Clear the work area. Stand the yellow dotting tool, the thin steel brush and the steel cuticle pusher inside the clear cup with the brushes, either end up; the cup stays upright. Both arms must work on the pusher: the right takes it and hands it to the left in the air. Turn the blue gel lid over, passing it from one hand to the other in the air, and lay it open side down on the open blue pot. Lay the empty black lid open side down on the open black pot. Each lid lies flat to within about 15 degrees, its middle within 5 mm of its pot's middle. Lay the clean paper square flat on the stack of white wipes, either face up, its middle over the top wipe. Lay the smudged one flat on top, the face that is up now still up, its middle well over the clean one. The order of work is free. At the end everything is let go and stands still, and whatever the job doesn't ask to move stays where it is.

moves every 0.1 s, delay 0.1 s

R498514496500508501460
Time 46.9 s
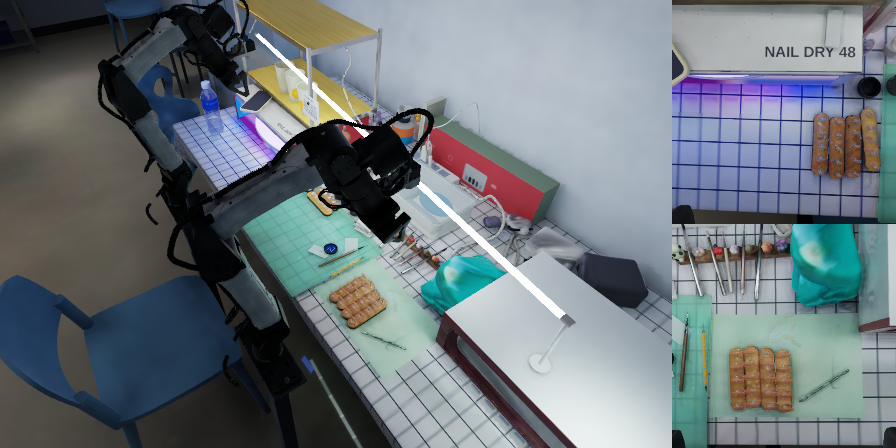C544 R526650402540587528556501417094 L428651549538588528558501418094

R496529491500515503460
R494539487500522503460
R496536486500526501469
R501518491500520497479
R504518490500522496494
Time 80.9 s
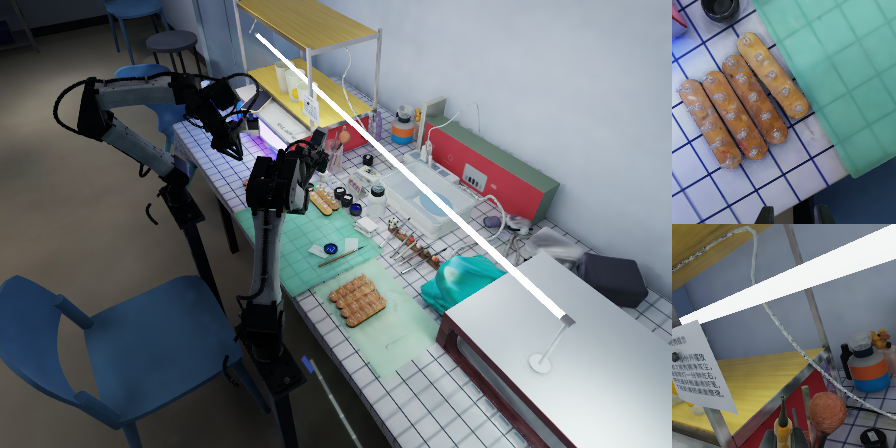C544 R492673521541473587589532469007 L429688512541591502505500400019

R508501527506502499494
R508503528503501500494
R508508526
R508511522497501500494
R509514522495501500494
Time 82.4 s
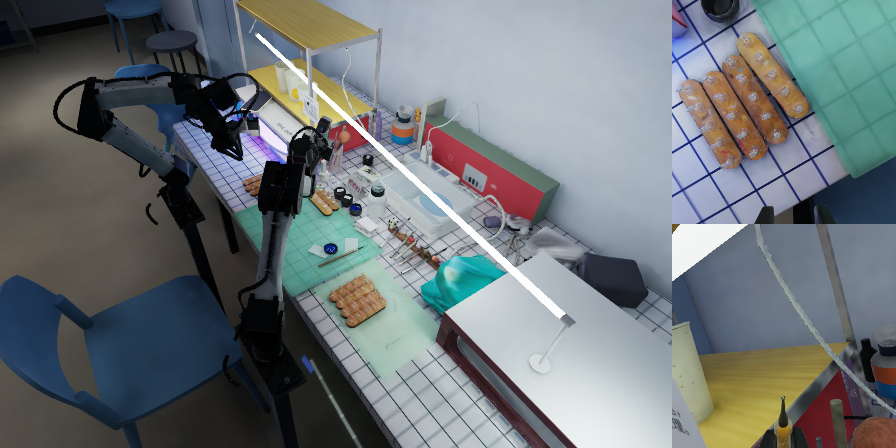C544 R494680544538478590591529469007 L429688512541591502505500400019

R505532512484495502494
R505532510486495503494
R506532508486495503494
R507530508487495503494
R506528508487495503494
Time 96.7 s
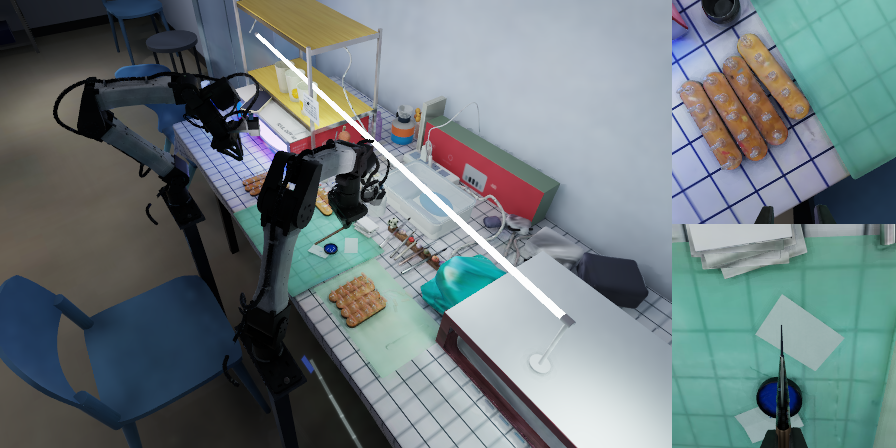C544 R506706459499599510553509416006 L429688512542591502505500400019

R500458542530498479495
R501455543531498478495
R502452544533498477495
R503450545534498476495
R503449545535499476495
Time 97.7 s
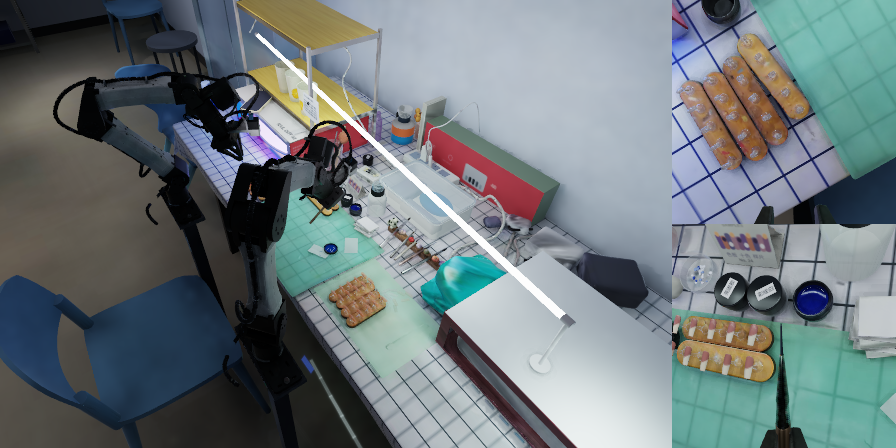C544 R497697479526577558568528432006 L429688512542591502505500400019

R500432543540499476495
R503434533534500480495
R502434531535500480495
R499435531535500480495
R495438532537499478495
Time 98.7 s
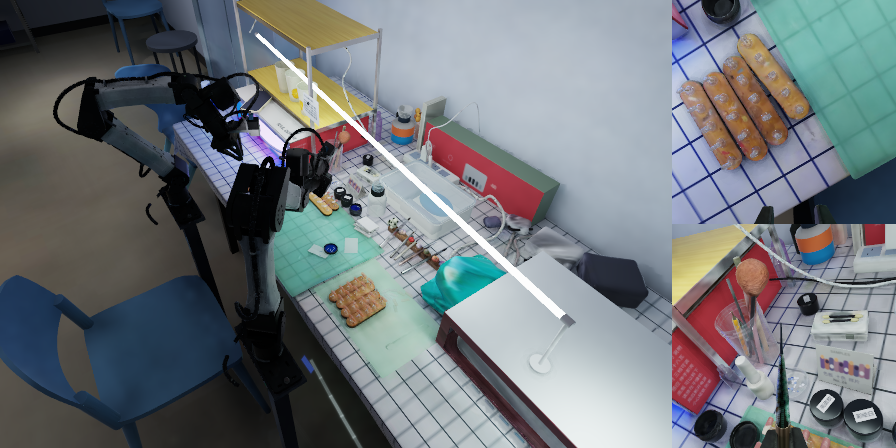C544 R492686498538528588583533454006 L429688512542591502505500400019

R496455511524501487495
R496455508523501489495
R497455506522501489495
R495458506522501489495
R494461506521501490495
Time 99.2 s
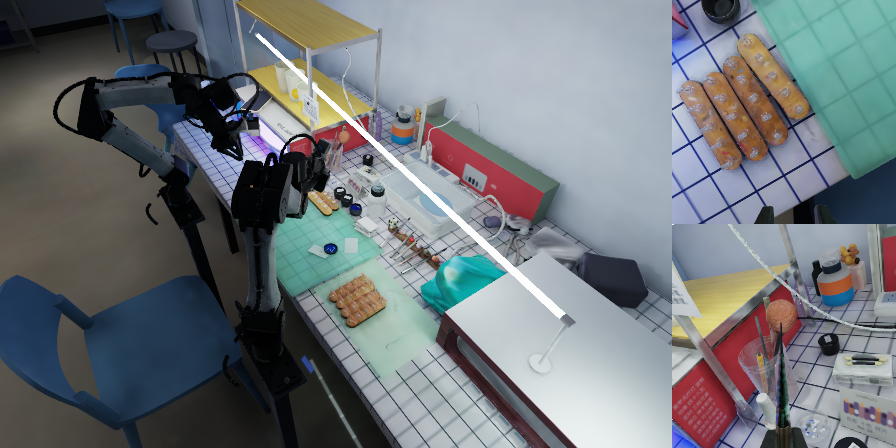C544 R491683503538511592587531461006 L429688512542591502505500400019

R494460506521501490495
R495458505520501491495
R496456503519502492495
R497455501517502493495
R497455500516502494495
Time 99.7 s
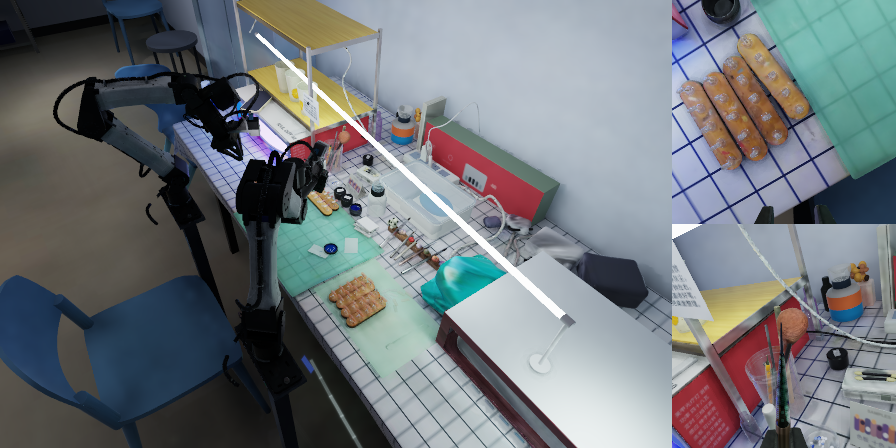C544 R490684505537502593589529464006 L429688512542591502505500400019

R498458500515502495495
R498460500514502496495
R498460500514502496495
R499463500513501497495
R500469499511501497495
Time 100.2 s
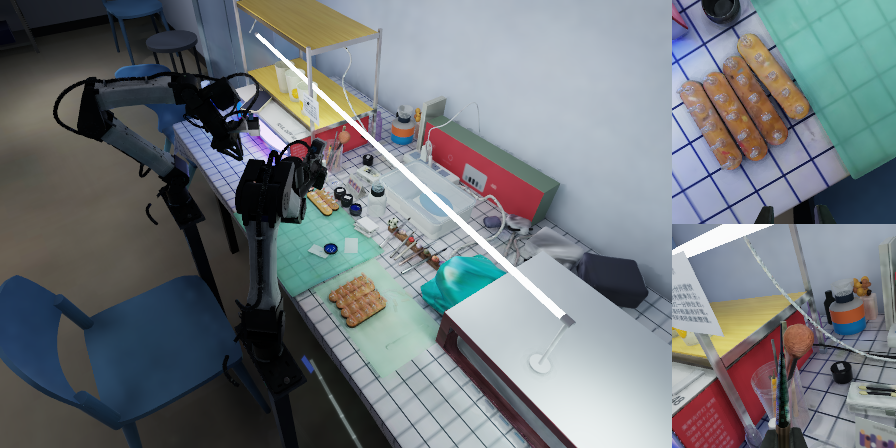C544 R489680506537497593589528465006 L429688512542591502505500400019

R501476498508501498495
R500483498506501499495
R500488498504500500495
R499492499
R499495499
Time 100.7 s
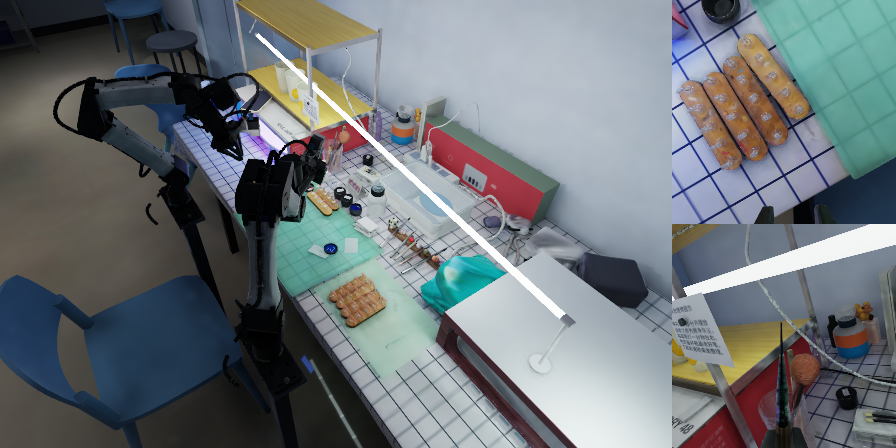C544 R489674506538489592589529466006 L429688512542591502505500400019

R499496499
R499496499
R499496499
R499497500
hold
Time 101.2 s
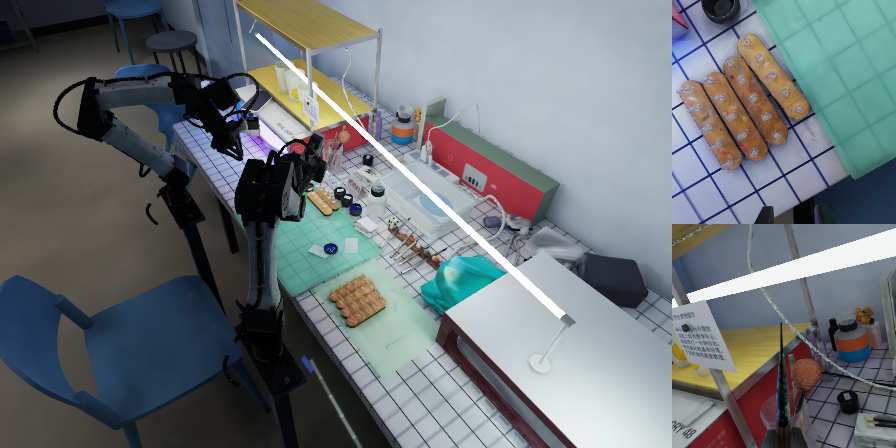C544 R489673505538488592590529466006 L429688512542591502505500400019

R499503501
R499503501
R499503501
R499503501
R500503501
R500503501
R500503501
R502502515504501499495
R505500530510503498495
R505504534511503498495
R506516536510504498495
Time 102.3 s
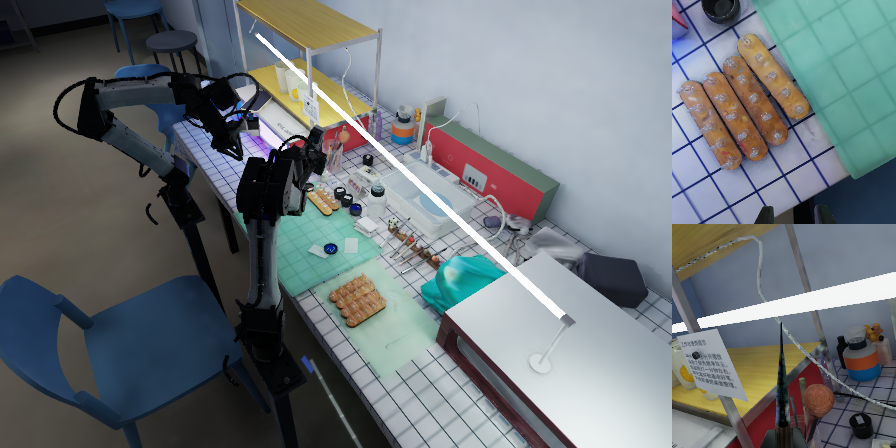C544 R490668511538480590590531469006 L429688512542591502505500400019

R509518535509505499495
R509512530509505498495
R510514528507505498495
R510517527504505499495
R511521529501504499495
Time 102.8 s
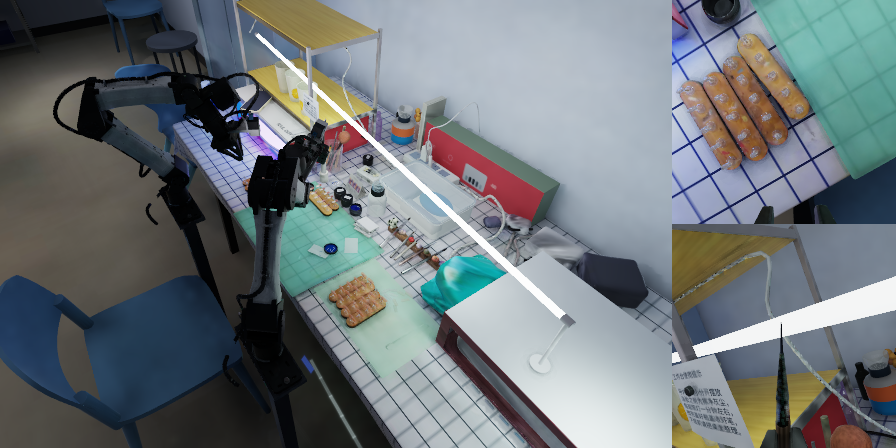C544 R491667525540467586589535472006 L429688512542591502505500400019

R511526527498504499495
R510531524495503499495
R511536523492503500495
R511540520490503500495
R512541519490503500495
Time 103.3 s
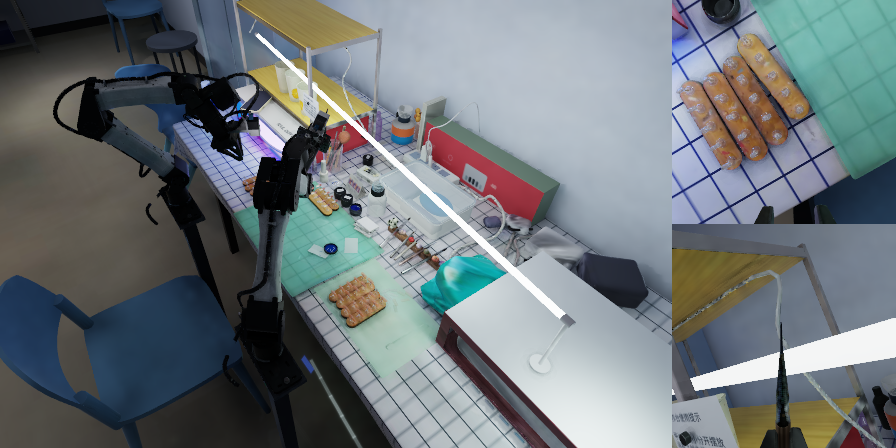C544 R492664534540459582590537475006 L429688512542591502505500400019

R510553520485501498495
R507565523480499497495
R506572525474497496495
R505573527472495496495
R506561521476496496495
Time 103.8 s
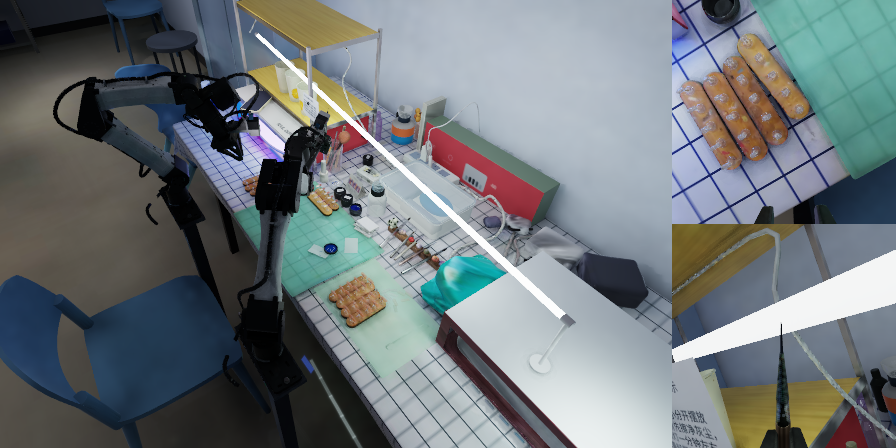C544 R492671540538467587590533473006 L429688512542591502505500400019

R508557519477496496495
R509556517478497497495
R509556517478496497495
R508553512481497497495
R508554511482498497495
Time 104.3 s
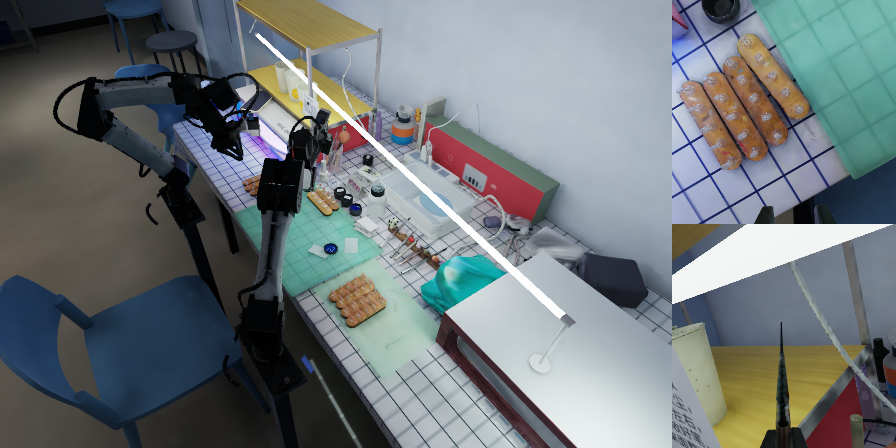C544 R492676546533482593592526472006 L429688512542591502505500400019

R508553510483498498495
R508549510484498498495
R509548509485498498495
R509551508484499498495
R510553508484499498495
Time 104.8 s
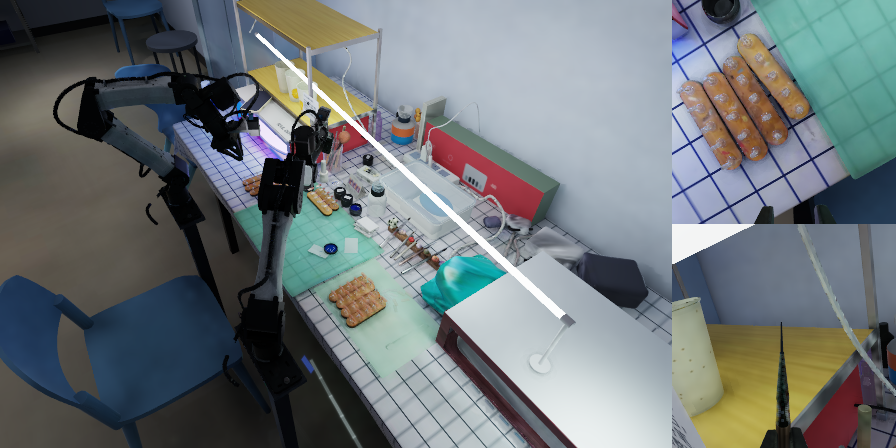C544 R492679549530489595594523473006 L429688512542591502505500400019

R510554506485499498495
R510555504486499498495
R510555503487500499495
R510555502487500499495
R510555502487501499495
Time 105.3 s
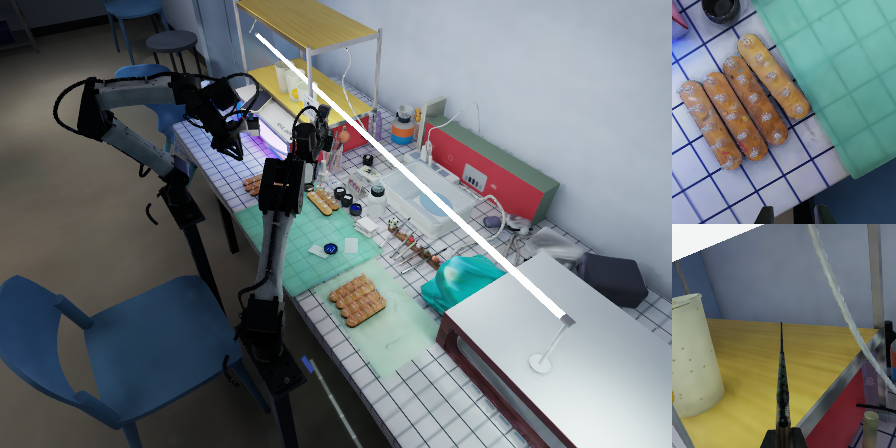C544 R492679550529492595594521474006 L429688512542591502505500400019

R510555502487501499495
R510554501487501499495
R509553500487501499495
R509550498487502500495
R509550498486503500495
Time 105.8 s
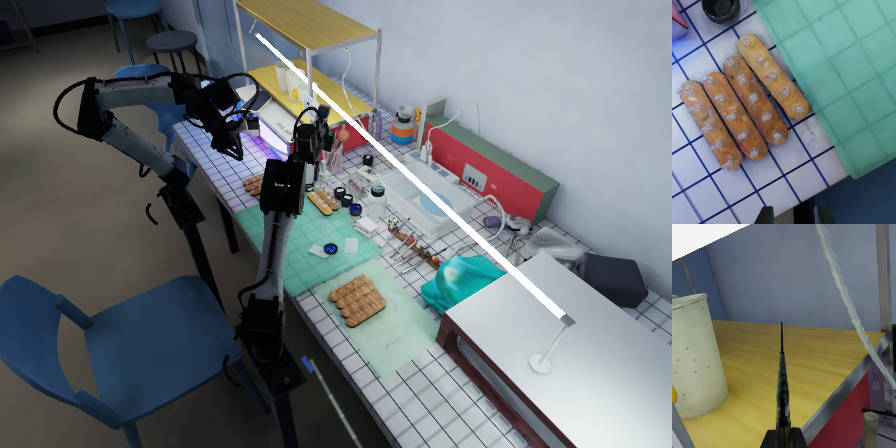C544 R491679551526490596595520476006 L429688512542591502505500400019

R509550498486503500495
R509550498486503500495
R508544494491504501495
R508539491496505502495
R507534488500507503495
R507529486503508504495
